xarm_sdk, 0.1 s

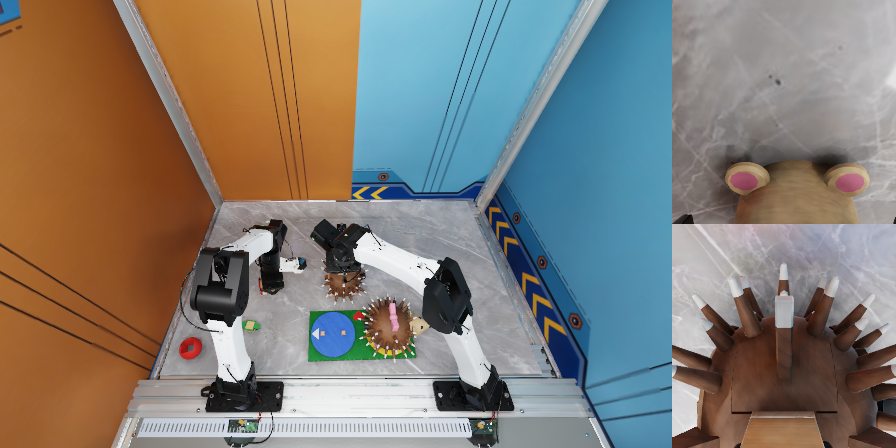R 346 40 118, 35 1 -94, 5 -100 0, 31. L 342 284 33, -2 16 -99, -96 -26 -2, 91. Camera -124 56 884, 65 0 -76, 0 -100 -1
right.set_servo_cartesian([346.0, 39.7, 117.6, 179.8, -20.3, 2.7])
right.set_gripper_position(277)
left.set_servo_cartesian([341.9, 284.2, 32.6, -178.8, 9.0, -74.5])
left.set_gripper_position(804)

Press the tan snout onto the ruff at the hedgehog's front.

right.set_servo_cartesian([346.1, 39.9, 117.7, 179.8, -20.3, 2.7])
right.set_gripper_position(0)
left.set_servo_cartesian([338.5, 289.2, 23.3, -180.0, 10.1, -74.2])
left.set_gripper_position(805)
